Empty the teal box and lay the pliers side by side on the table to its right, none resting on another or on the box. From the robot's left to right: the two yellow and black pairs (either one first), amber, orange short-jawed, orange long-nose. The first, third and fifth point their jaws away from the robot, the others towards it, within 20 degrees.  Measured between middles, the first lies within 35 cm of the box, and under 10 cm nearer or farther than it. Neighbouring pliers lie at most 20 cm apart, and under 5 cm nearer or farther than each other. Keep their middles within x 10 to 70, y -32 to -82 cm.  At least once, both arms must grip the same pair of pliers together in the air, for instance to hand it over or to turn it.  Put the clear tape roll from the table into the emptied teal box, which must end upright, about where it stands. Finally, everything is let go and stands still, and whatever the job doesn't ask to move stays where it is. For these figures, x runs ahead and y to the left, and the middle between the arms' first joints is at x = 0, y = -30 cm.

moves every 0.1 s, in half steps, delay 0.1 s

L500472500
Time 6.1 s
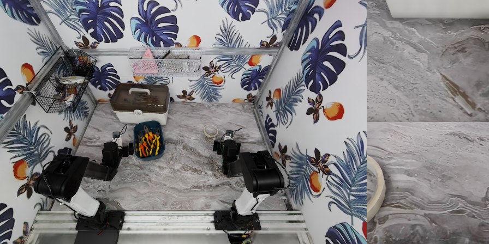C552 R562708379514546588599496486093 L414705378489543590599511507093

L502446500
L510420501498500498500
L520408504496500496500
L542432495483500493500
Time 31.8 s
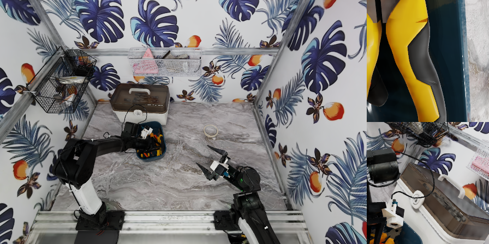C552 R520654330419486557556449566080 L471704368580558516559419499027

L517510515504496504500
L511510513
L507508513504496502500
L505508512
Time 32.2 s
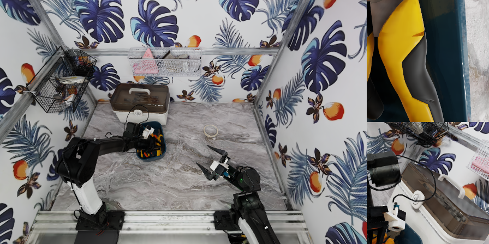C552 R520654330419486557556449566080 L472705368580558516559419499027

L505508510
L505506510
L503504508
L503506508
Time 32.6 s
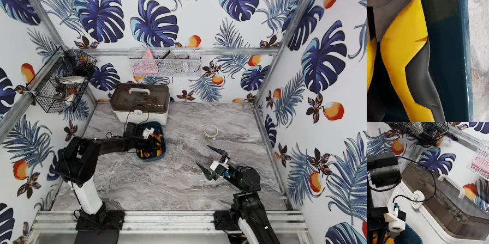C552 R520654330419486557556449566080 L473705369580558516559419499027

L505506508
L502506506
L502506502
L500506500
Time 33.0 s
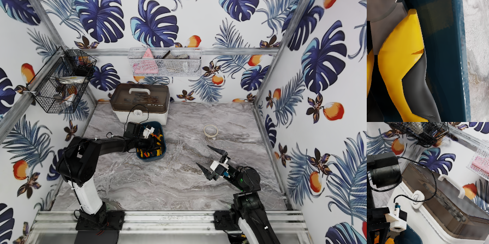C552 R520654330419486557556449566080 L473705370580557518559419498027

L500506498
L500506496
L500504494
L500504494
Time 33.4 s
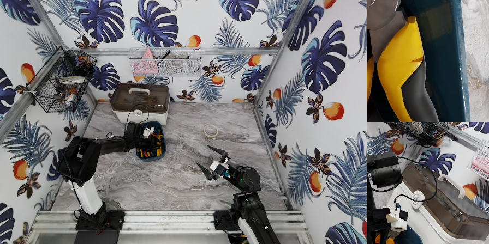C552 R520654330419486557556449566080 L473706370579558519559419498027

L498502496
hold
hold
hold
L500500498498500500474
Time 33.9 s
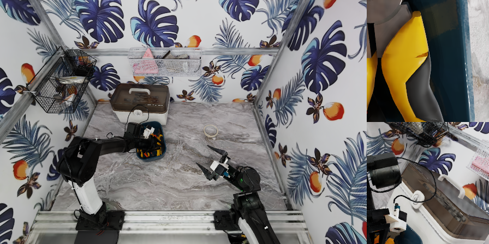C552 R520654330419486557556449566080 L473706370579558519559419498027

L500500498498500500474
L496506498498500502489
L494506498498500504488
L496506498498500504488
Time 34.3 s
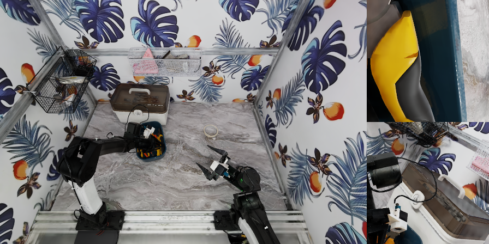C552 R520654330419486557556449566080 L474705370580557519558419498013

L496506498
L496506498
L496506498
L496504498
L498504498
L498504498
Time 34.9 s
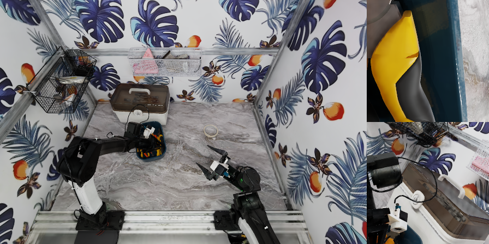C552 R520654330419486557556449566080 L474705370580557518558419498013

L498504498
L498504498
hold
L496476504
L493450511
L493426513
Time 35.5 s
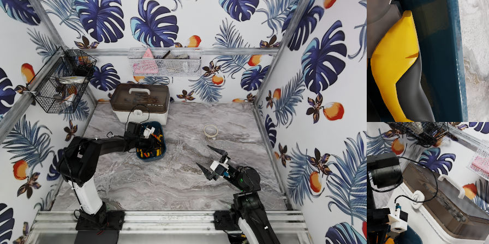C552 R520654330419486557556449566080 L473705370579559517560420498013

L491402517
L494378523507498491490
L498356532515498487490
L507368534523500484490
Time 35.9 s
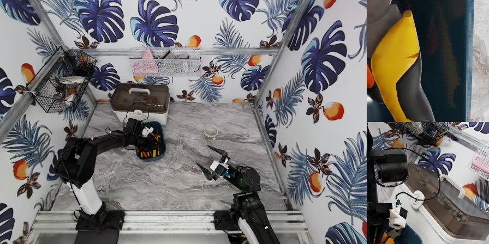C552 R520654330419486557556449566079 L470702368575566512565425507013

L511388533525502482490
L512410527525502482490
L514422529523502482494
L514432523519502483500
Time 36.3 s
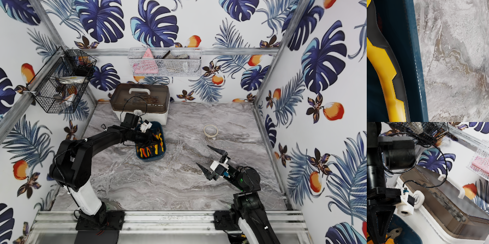C552 R520654330419486557556449566079 L470695370575565514565424505000

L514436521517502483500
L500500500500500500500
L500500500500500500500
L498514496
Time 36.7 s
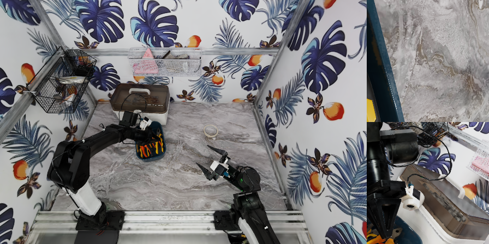C552 R520654330419486557556449566079 L471690371577562516563422501000

L498514496
L486502501493498519540
L472490506489496535540
L461480513488492549527
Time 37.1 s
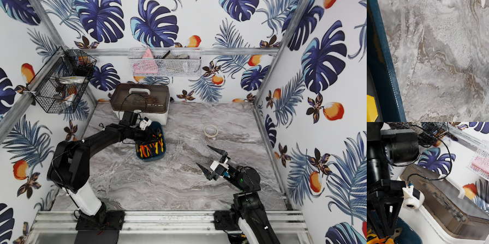C552 R520654330419486557556449566079 L470689372575564516565424502028

L452488508482492558500
L445512494475490564500
L443528486469490569500
L442530482467490569500
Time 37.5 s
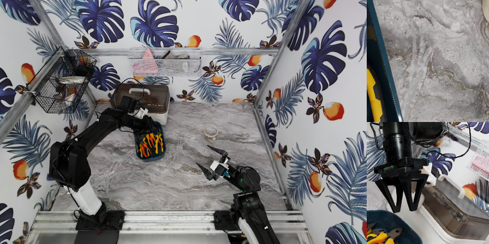C552 R520654330419486557556449566079 L465677378559578521579439504042

L440524483467492571500
L446526480471492560500
L452532476472494550500
L459540469473496540500
